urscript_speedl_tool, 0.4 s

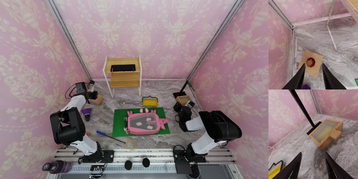R 407 727 417, 29 35 89, 78 45 -43, 61. L -354 660 496, 1 72 70, 99 11 -12, 44. Camera 797, 0 77 63, 100 0 0

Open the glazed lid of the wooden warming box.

speedl(in_tool([0.027, 0.040, 0.019, -0.24, 0.15, 0.52]), a=5) # right
rq_move(118) # right
speedl(in_tool([-0.007, -0.039, 0.033, -0.21, -0.09, 0.02]), a=5) # left
rq_move(138) # left
